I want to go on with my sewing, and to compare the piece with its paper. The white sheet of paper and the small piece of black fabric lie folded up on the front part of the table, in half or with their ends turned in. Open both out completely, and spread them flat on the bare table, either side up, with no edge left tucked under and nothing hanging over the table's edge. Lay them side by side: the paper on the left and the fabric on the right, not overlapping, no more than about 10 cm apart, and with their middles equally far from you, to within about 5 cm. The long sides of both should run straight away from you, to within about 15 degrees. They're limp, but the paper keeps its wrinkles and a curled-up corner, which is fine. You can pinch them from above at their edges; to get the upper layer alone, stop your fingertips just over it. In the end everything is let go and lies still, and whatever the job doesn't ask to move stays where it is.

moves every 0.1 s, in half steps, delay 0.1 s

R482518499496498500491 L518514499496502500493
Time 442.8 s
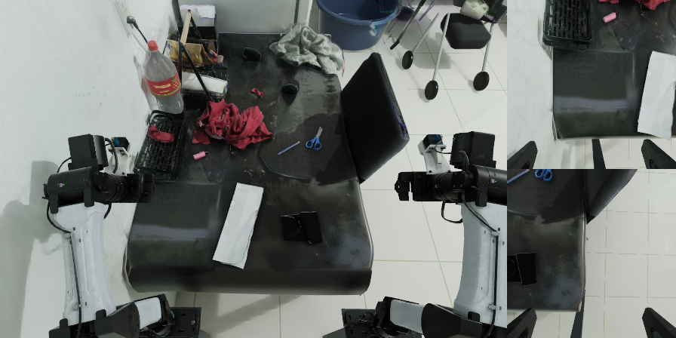C558 R604664345502588548600498501095 L427665345504588548600497498095

R464536498492496500491 L536530500492502502493
R444554497488496499481 L554546499490504501483
R442554497488498497485 L560548499490502501487
R446548497492502498492 L556542499494498504493
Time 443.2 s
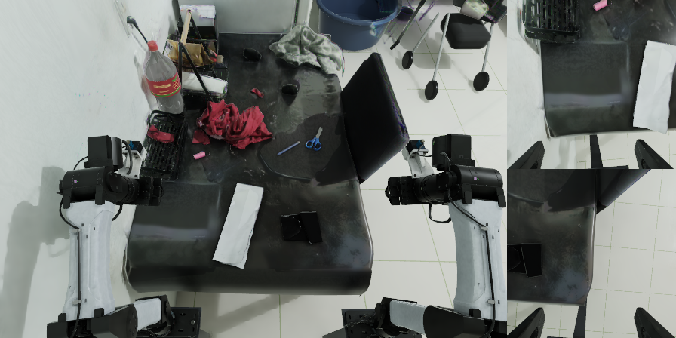C558 R595673344498592539600499508073 L436673344507592539600496492076

R448544499494504496485 L554536501496496504487
R448546499494504496485 L556538501496496504487
R446548501494504498492 L556540503496496502492
R470532502498508498500 L534528504498494502500
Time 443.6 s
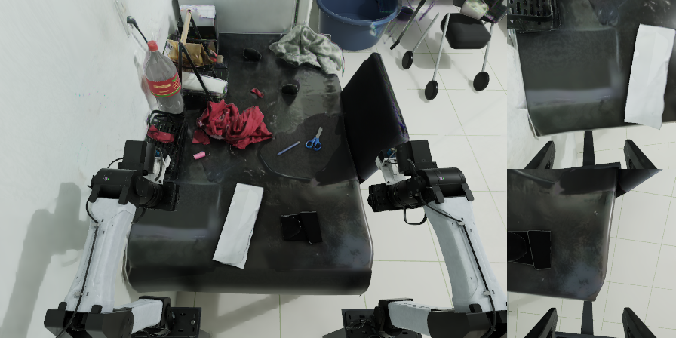C558 R585682343497595531599499512058 L446680343507594534599497488063

R468536504496508498485 L534530506496492502487
R462544506494506498485 L542538508494494502487
R446560503490500497491 L560554505490498503493
R464546504492502498500 L542542506492498502500
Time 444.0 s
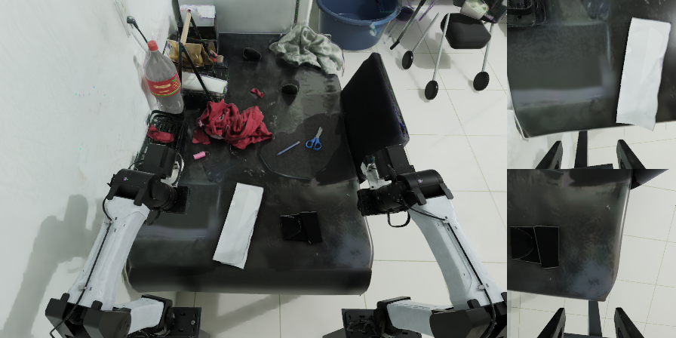C558 R577689342497596527599500513044 L454685343507595530599496487050

R464544506492504498492 L538540506494496502487
R458546508492504498492 L542540506494496502487
R444562503488500497495 L556554505490498503493
R462550502490502497500 L544542504492498504500
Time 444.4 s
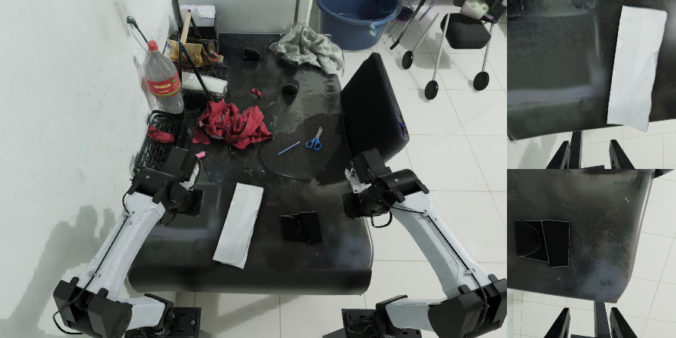C558 R569697342496598521599500516036 L462692343508597525599496485037

R462548502492504498500 L542542504492496504500
R456548502492502500500 L544542504492496502500
R442562499488500499500 L558554501488500501500
R460550498490500497500 L542546500490498503500
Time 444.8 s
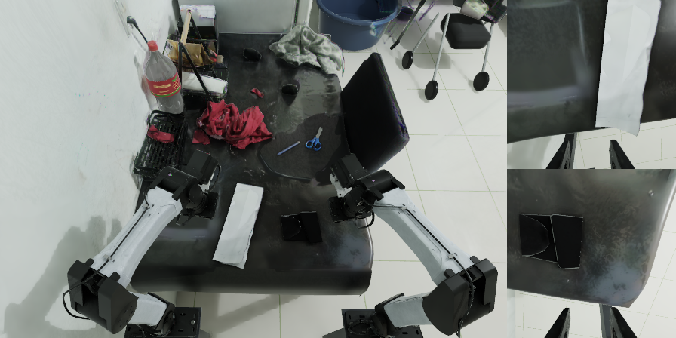C558 R562704342497599515598501518036 L470698343507598520599496484037

R458552498490502499500 L542546500490498501500
R452554497488500501500 L548544499490500499500
R440568495484498501500 L562556497488502499500
R440580491482498503500 L568564496486502499500
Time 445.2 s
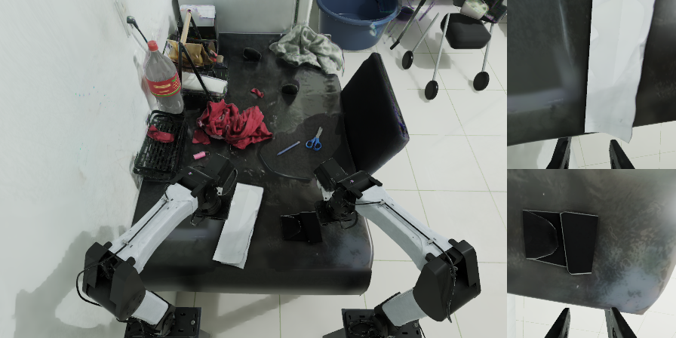C558 R555712342498599510598500520036 L478705344506599515598496482037

R444582491482498503500 L570566496484502499500
R450578491484498505500 L568562496484502497500
R462570494486498503500 L564560497484502495500
R474560491488498503500 L558552499488502493500
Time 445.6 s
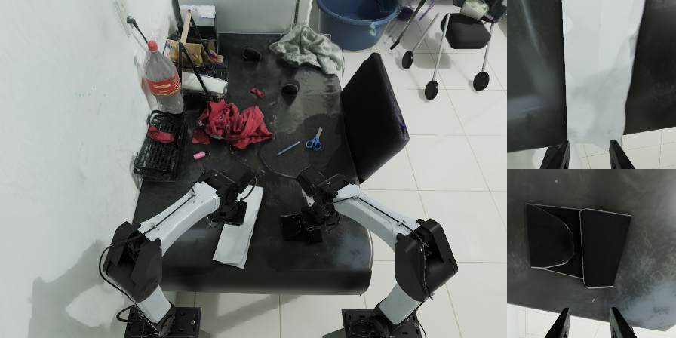C558 R547725342497600502597503522036 L487717343504600506598497479037

R484546491490500503500 L554542503490500493500
R491538489490500503500 L548534503492500494500
R493532490492500502500 L538524502492500494500
R497524488492500500500 L528522499494500494500
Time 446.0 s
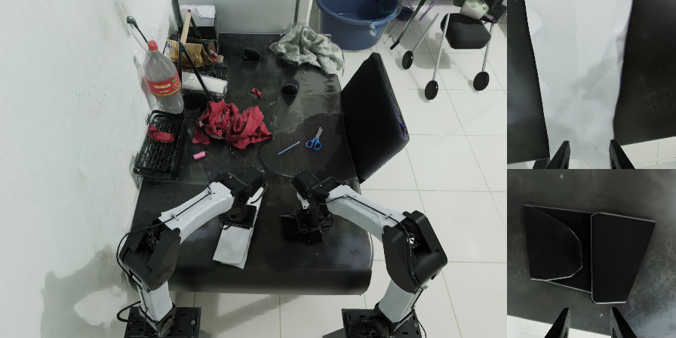C558 R545730342495600500597505523036 L492724343505600502597496478037

R499518488492500500500 L522518499494500494500
R501514486492500500500 L518520497494500496500
R501512486492500498500 L514524493492502498500
R503512486492500498500 L513526491490502497500
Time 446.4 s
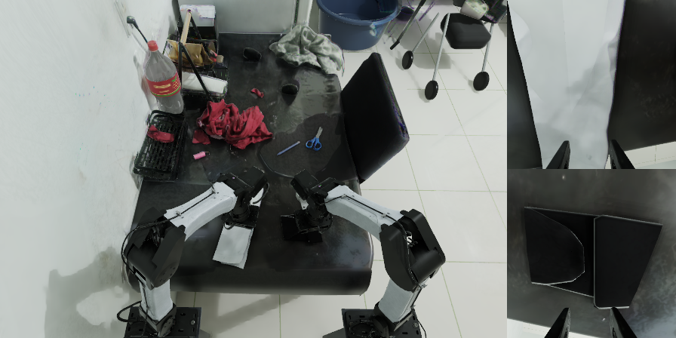C558 R545730342494600500597506523036 L494726344507600502597494478037

R503512486492500498500 L511526491490502497500
R503510488494500498500 L509528488490502499500
R503506490 L507522488490502499500
R502504492 L505518486490502499500
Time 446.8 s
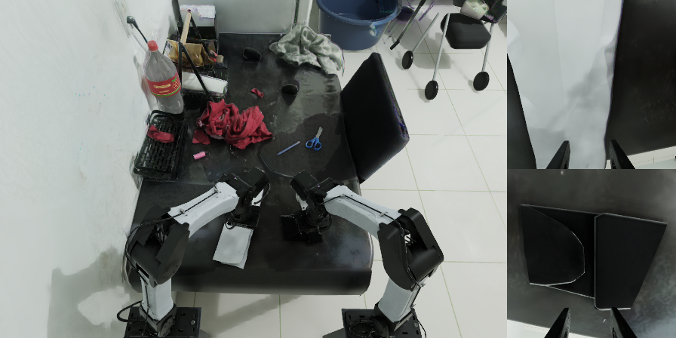C558 R545732342495600498597506522036 L495728345508600501597493478037

R500502494 L503514486492502500500
R500502494 L503512486492502500500
R502500496 L501512486492502500500
R502500496 L501512484492502502500
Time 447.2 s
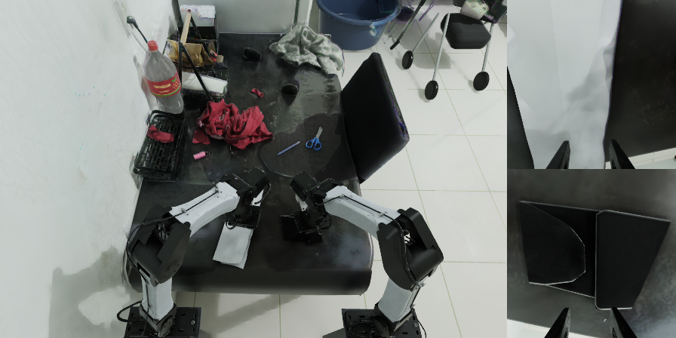C558 R545732341495600498597506523036 L496728345508600501597492478037

L499512486492502502500
L499510488494502502500
L499506490
L500502494
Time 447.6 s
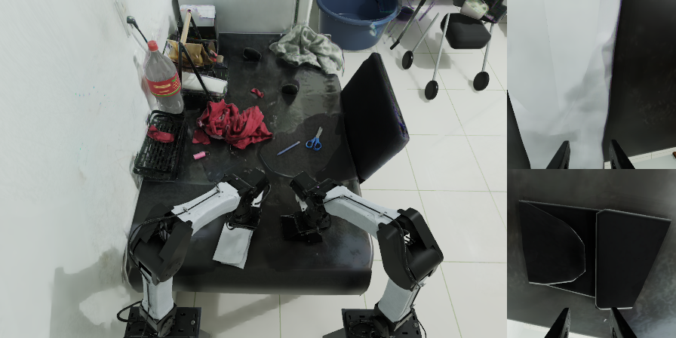C558 R545732341495600498597506522036 L496730344508600498597491478037

hold
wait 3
R506504496
R510506493
R510506495
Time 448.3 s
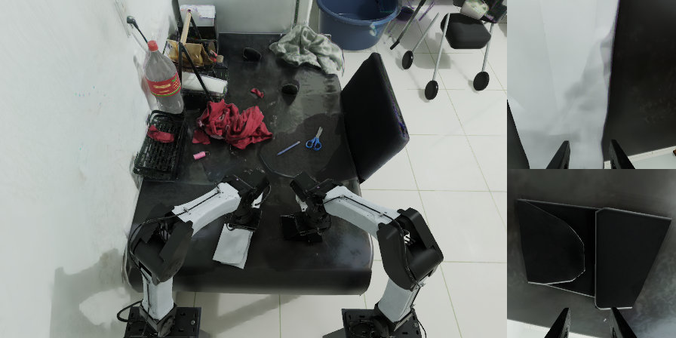C558 R546733340496600496597505522036 L496730343508600498597491477037

R510504499
R510500505
R508500506506500504500
R499500512508500506500
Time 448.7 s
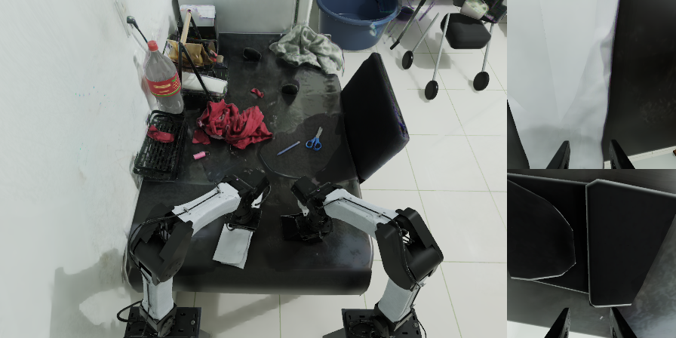C558 R548736337498600492597503522036 L496730343508600498597491477037

R495500520510500507500
R493498526512500509500
R493502526512500509500
R493506524512500507500
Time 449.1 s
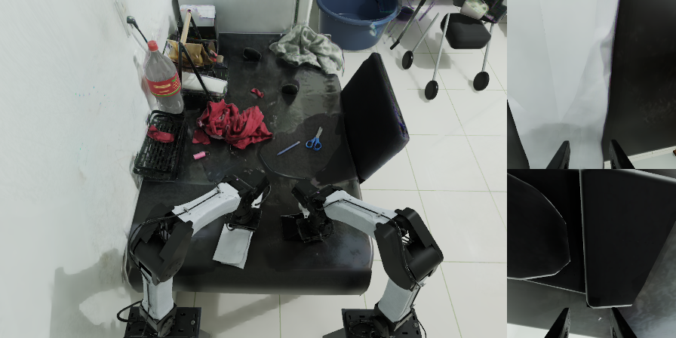C558 R548737336498600492597504522036 L496730343508600498597491477037

R493506524510500507500
R493508526510500507500
R493512526510500507500
R493516522510500507500
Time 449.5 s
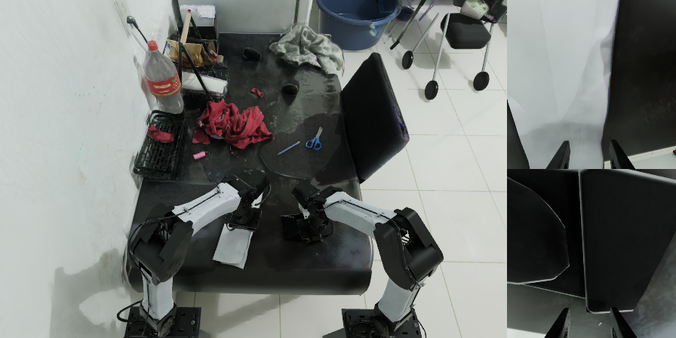C558 R548738337497600494597504522036 L496730343508600498597491477037

R495518522508500504500
R493518522508500504500
R493516524508500504500
R493520522508500504500
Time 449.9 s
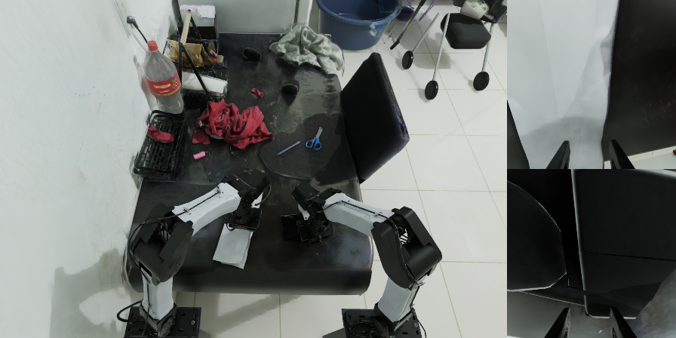C558 R548740336497600493597504522036 L496730343508600498597491477037

R500500500500500500500
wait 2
R502500504
R502496504
R500494504
R500494504
R500494504
R500494504
R500494504
R500494504
R500494504
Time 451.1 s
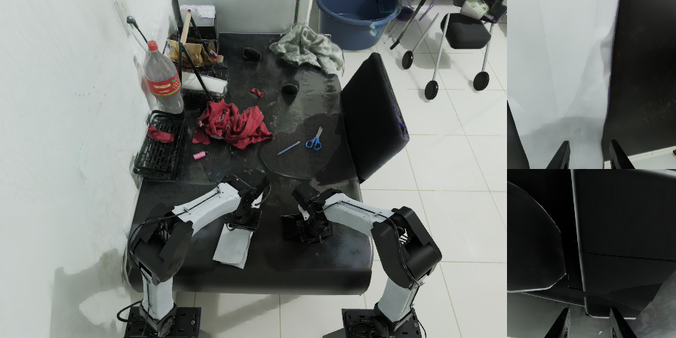C558 R548740336497600494597504522036 L496730343508600498597491477037

R500494502
R498494502
R498494502
R498494502
